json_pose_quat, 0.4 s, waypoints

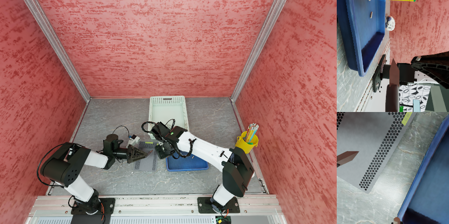R 218 -38 129, 16 20 -97, 47 -88 -10, 4. L 218 65 103, -5 -99 -13, 2 -14 99, 10. Camera -133 -58 888, 64 -1 -77, -1 -100 0
{"right": {"position": [0.218, -0.038, 0.129], "rotation": [0.080, -0.963, -0.237, -0.104], "gripper": 0.004}, "left": {"position": [0.218, 0.065, 0.103], "rotation": [0.657, 0.753, -0.010, -0.023], "gripper": 0.010}}

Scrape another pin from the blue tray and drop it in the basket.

{"right": {"position": [0.224, -0.007, 0.136], "rotation": [0.083, -0.917, -0.367, -0.132], "gripper": 0.000}, "left": {"gripper": 0.000}}
